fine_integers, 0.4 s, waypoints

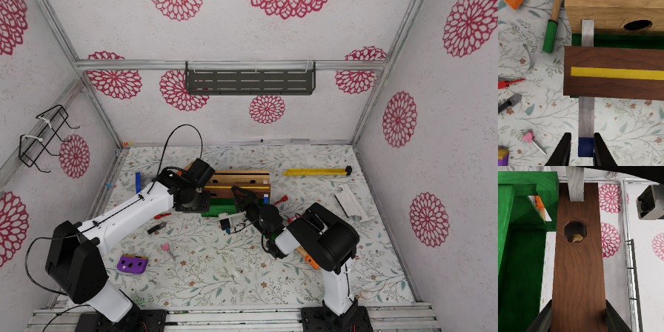R 370 -2 144, 78 63 0, 0 0 100, 44. L 320 120 152, 37 1 -93, -1 -100 -1, 24. Camera -117 -51 881, 64 0 -77, -1 -100 -1
37010,-207,14425,8065,16951,16883,4391,31967,11993,15182,-30776,237,-5824,2360

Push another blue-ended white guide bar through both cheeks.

37033,-235,14471,8106,16884,16901,3776,29780,12246,15120,-30895,405,-5237,2381
